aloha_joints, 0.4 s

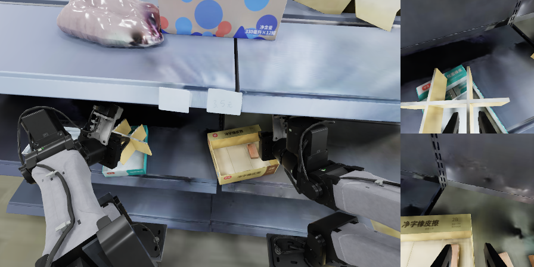R joints 25 55 12 16 12 1, 284 -129 102, 87 18 -45, 24 -97 7, 38. L joints 43 40 21 -35 48 48, 213 266 115, 79 -26 -55, -34 -94 -4, 24. Camera -125 41 574, 64 3 -77, 8 -100 2
[0.755, 0.694, 0.375, -0.611, 0.836, 0.846, 0.26, 0.444, 0.951, 0.208, 0.278, 0.218, 0.017, 0.42]

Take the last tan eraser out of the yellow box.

[0.755, 0.694, 0.375, -0.611, 0.836, 0.846, 0.25, 0.687, 1.110, 0.354, 0.023, 0.458, 0.265, 0.43]
